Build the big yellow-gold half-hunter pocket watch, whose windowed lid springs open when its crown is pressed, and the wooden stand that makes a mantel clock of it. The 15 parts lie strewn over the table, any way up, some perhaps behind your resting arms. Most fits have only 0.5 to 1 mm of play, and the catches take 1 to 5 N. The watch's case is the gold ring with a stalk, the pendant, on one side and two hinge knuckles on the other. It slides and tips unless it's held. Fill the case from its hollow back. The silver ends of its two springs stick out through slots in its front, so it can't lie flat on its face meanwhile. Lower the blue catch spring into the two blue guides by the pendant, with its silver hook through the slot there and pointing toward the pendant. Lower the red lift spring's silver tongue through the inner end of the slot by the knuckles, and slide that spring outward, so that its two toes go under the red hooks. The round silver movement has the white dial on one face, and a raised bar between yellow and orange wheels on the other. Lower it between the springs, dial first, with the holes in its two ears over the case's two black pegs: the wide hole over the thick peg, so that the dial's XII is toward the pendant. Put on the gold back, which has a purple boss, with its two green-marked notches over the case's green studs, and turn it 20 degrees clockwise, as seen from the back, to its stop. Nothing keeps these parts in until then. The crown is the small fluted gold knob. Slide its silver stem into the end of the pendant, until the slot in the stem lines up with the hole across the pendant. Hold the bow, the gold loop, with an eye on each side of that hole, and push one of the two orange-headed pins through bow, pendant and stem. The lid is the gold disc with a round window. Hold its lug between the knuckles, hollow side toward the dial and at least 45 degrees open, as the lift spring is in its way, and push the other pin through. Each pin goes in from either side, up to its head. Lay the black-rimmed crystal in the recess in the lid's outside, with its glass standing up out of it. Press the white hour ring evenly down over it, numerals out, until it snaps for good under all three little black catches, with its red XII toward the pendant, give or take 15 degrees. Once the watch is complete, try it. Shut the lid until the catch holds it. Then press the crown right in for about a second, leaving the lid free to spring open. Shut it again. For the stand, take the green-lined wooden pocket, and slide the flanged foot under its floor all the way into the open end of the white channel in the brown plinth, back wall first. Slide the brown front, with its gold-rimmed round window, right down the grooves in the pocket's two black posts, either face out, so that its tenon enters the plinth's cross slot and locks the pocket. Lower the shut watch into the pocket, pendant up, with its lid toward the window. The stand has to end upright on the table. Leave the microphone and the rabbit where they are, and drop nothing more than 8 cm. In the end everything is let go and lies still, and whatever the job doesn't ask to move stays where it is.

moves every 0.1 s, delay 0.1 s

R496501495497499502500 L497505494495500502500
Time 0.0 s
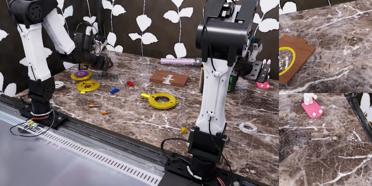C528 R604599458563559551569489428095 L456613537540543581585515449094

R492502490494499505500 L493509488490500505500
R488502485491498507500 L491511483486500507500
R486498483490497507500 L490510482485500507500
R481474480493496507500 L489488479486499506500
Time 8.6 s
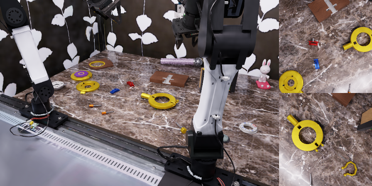C528 R538569454496589544597493524054 L475552486542586528556500417094

R497539507495478497500
R497537505494481498500
R497542504493480498500
R496542504494478498500
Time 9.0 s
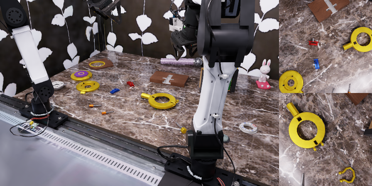C528 R538579456493592539591490540054 L475552486542586528556500417094

R497537502495481499500
R497541502493480499500
R497543503493479498500
R497538501493481499500
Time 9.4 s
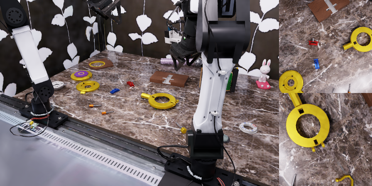C528 R538590458491594533582489555054 L475552486542586528556500417094

R496542500492480499500
R496542499492479499500
R496538497493481500500
R496538495492484500500
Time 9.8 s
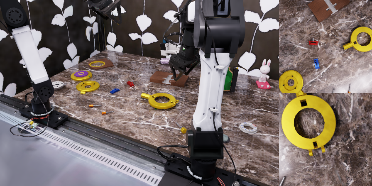C528 R538601460490596525571489569054 L475553486542586528556500417094

R495533493492486501500
R495531493492488502500
R496524491493491502500
R496522489493492502500
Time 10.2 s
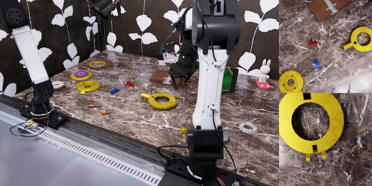C528 R538609462490597520563491577054 L475553486542586528556500417094

R495520488493493502500
R496521488492493502500
R496522487491494502500
R496521486491494502500
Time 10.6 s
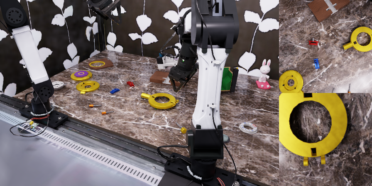C528 R538612463489598518559491580054 L475553486542586528556500417094

R496519487492495502500
R496518487492494502500
R496516487493495502500
R496514486493496503500
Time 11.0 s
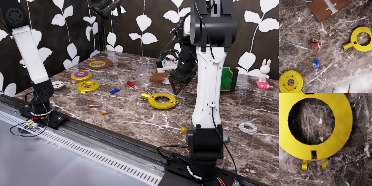C528 R538616463489598515557493582054 L475553486542586528556500417094

R496511486494497503500
R496510486494497503500
R496510485494497503500
R496510485493497503500
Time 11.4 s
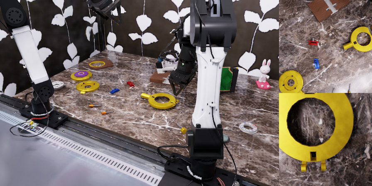C528 R538616463489598515555493583054 L475553486542586528556500417094

R496509487494498503500
R497506490495499502500
R498503492497500502500
R499501495
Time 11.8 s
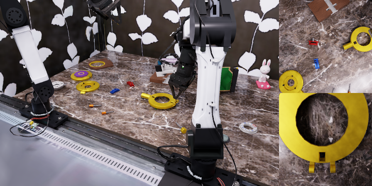C528 R537619460487599511554498584054 L475553486542586528556500417094

R499500498
hold
hold
hold
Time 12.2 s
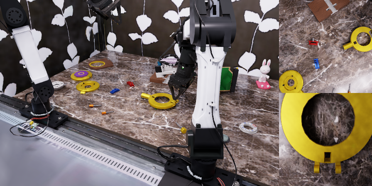C528 R536619459486599509554500584054 L475553486542586528556500417094

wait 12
R500503506502500499500
R500507511504500499500
R500513510504500499500
R499518507
R498521502499500499500
R498519501
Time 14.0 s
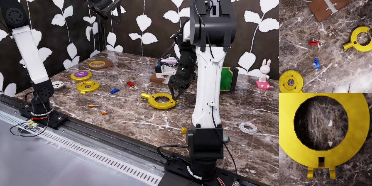C528 R536621461486598512554497584054 L475553486542586528556500417094

R498516501
R498515499
R498515499498499499500
R497516499
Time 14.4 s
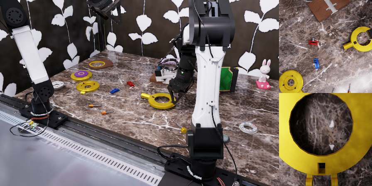C528 R536624461486598512554498584054 L475553486542586528556500417094

R497515499
R497512499
R498509499
R498507500
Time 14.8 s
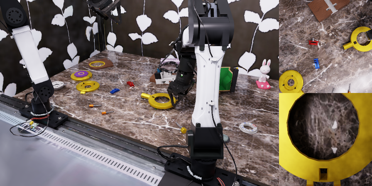C528 R536627461486598511554499584054 L475553486542586528556500417094

R498507499
R498507499
R498507499
R499506499
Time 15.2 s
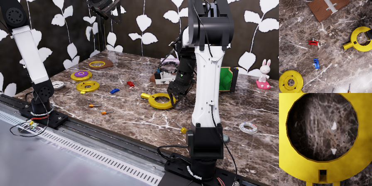C528 R536627461486598511554498584054 L475553486542586528556500417094

R500504499
hold
hold
R501500500500500499467
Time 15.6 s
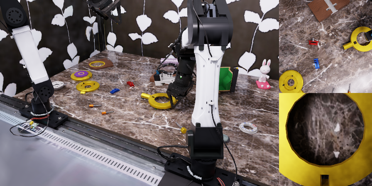C528 R536628461487599510553499584054 L475553486542586528556500417094

R500500500500500500467
R500500500500500500483
R500500500500500500487
R500500500500500500487
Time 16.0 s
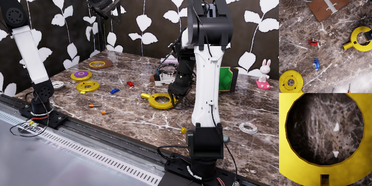C528 R536628461487599510554498584035 L475553486542586528556500417094

R500500500500500500487
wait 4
R500497500 L501502495493498498460
R500495500501500500490 L502505490486497497460
R500487500504500500490 L502507491481494496466
R500480500506500500490 L502507494478492496487
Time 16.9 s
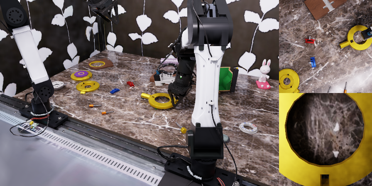C528 R536628461487599510554498584035 L475554484542588523557494418051

R496476505510499503490 L502505496480492495493
R492472512514498505490 L503501495482493495500
R488469520518497508490 L503498494485494495500
R484468525520496510490 L503497494486495495500
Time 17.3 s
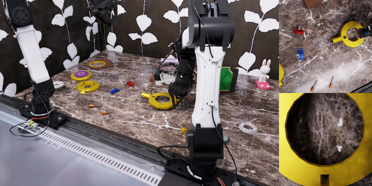C528 R536627459487598513554496584035 L475557484543590510563479425042

R479467528523494515490 L503499496484493495500
R475466530526492518490 L503500497481492494500
R472464532528491520490 L503501497478490494500
R472461534530491520490 L504502496476490493500
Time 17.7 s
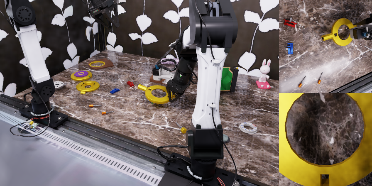C528 R531624463478594525552490585035 L476558484545589500568466435042

R472458537532490521490 L504503494475491494500
R472456537534490521490 L504505493475491494500
R472453537535489521490 L504506493474491494500
R473450537535490521490 L504506493474491494500
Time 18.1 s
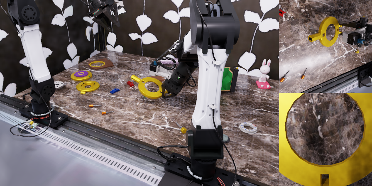C528 R524622468462583540549482585035 L476560485550585486572450451042

R474447538536490522490 L504504495474490494500
R474444537537490522490 L505504495474490494500
R474444535536490522490 L504504495474490494500
R474445533536489522490 L504503495474491493500
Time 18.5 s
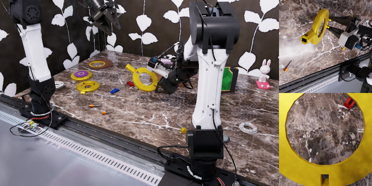C528 R517617475447565554548470583035 L476563485556579473574438473042

R474448530535489522490 L505502496474490493500
R475451527534489521490 L506502496474490493500
R476450524534489521490 L506501497474490493500
R475446522535488520490 L506501498474490492500
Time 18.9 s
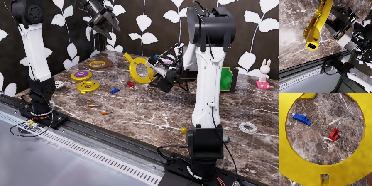C528 R512613482435541563550461577035 L476566484562569462573432496042

R474445518535488520490 L506501499474490492500
R474445514535488519490 L505500499474490492500
R479460511527490515490 L506499500475490492500
R485470509519492510490 L505498500477490493500
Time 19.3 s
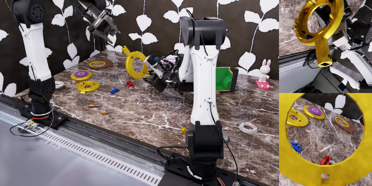C528 R505610487425517564552456573035 L477569485569556454569431519042

R490474509515494506490 L505497500480492493500
R494471508514496503490 L504497500479491493500
R496471506513497502490 L504498501477490493500
R497472505512497502490 L504500502475489493500
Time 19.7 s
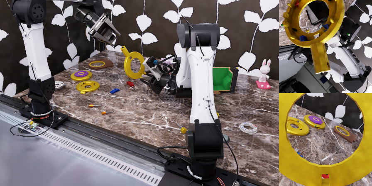C528 R503610488422510562552455573035 L478571485575545451564433537042

R497473505511497502490 L504499503474489493500
R498474505511498501490 L504498503477491493500
R498475505511498501490 L502498502480492494500
R498477504510498501490 L502497501484494495500
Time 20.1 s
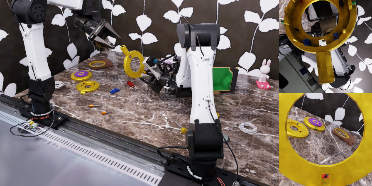C528 R502609489422508562552454572035 L478574485581532451558440556042

R499482502508499501490 L501498501485494496500
R500489501505499501490 L500498501485494496500
R500494500 L499498501486494497500
R501497501 L499495500489496497500
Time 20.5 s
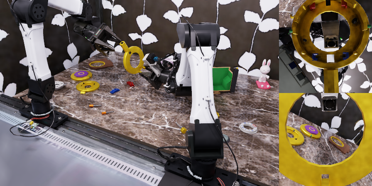C528 R502604489420503561551449569035 L478576485583526451555447565042

L500492501493497497500
L500490500494498496500
L500491500495498497500
L500492500495498497500
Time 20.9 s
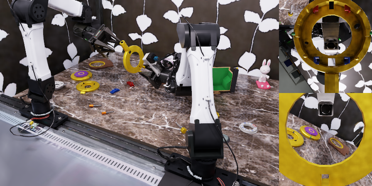C528 R502603489420502560551449569035 L478577485584524452553449568042

L500492500495498498500
L499493499496498498500
L499495499497499498500
L499496499
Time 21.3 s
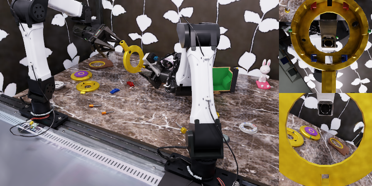C528 R502603489420502560551449569035 L478576485585521452551451570042

L500496499
L500498498
hold
hold
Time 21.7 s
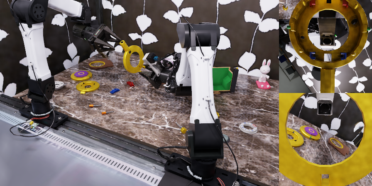C528 R502603489420502560551449569035 L478575485586519452551452572042

hold
hold
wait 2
L507501505501498501500
L514502511502496501500
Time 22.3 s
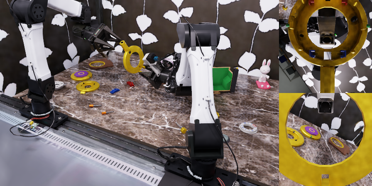C528 R502604489420502560551449569035 L478575485586519453550451571042

L517500505503497501500
L518499497504498500500
L514500498503499501500
L511502498503498501500
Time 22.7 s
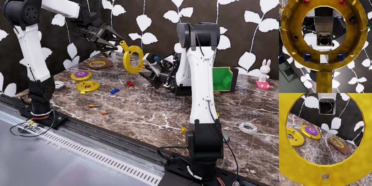C528 R502604489420502560551449569035 L481574483587519454549451572042

L510504500503498501500
L507506500503499502500
L508504501504499502500
L509503504504499501500
